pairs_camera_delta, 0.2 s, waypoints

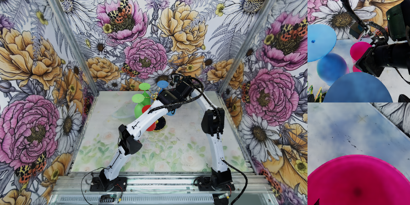R 154 -48 1023, -50 17 85, 65 -57 49, 77. L 120 -52 788, 8 -28 96, 99 9 -6, 93. Camera 878, 0 -65 -76

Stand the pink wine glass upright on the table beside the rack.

R: position x=+4 y=+4 z=+1 rotation rx=-1.2 ry=+0.6 rz=+0.1 grip=+16 | L: position x=+1 y=-2 z=-1 rotation rx=+0.3 ry=+0.3 rz=-0.2 grip=-40
